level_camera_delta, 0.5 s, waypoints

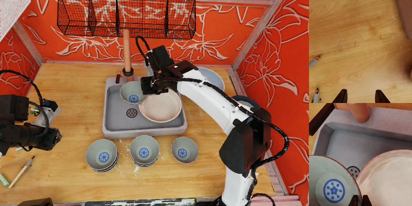R 2 543 432, -38 84 39, 90 25 35, 7. L -314 572 229, 9 92 38, 98 0 -21, 34. Camera 717, 5 83 56, 100 -7 0

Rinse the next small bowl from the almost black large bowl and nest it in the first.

R499496503503500501493 L500500500500500500499
